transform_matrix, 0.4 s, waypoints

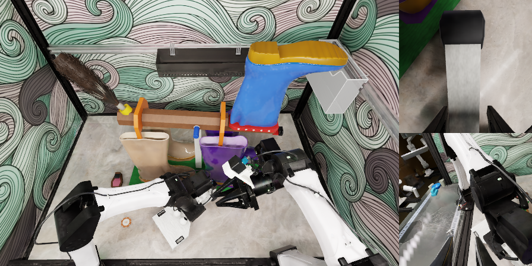R 127 -100 312, -24 94 -26, 95 17 -26, 27. L 197 -27 66, 16 -20 -97, -79 -61 0, 48. Camera -127 -56 888, 64 1 -77, 0 -100 -1
right matrix: 0.200 0.951 -0.236 0.127 0.311 0.167 0.936 -0.100 0.929 -0.260 -0.263 0.312; gripper: 0.027
left matrix: 0.588 -0.793 0.160 0.197 -0.767 -0.609 -0.202 -0.027 0.257 -0.004 -0.966 0.066; gripper: 0.048

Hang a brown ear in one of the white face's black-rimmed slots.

right matrix: 0.200 0.951 -0.236 0.127 0.312 0.167 0.935 -0.101 0.929 -0.260 -0.263 0.312; gripper: 0.029
left matrix: 0.581 -0.799 0.158 0.188 -0.774 -0.602 -0.198 -0.014 0.253 -0.007 -0.967 0.125; gripper: 0.049
